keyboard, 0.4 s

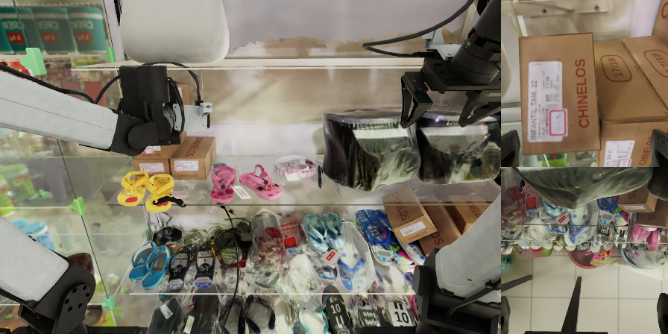R 308 113 445, -2 88 47, 100 0 3, 98. L -199 132 627, -19 4 98, -3 100 -5, 88. Camera 336, 0 41 91, 100 1 0

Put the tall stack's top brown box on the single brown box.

L> a4 r2 w30
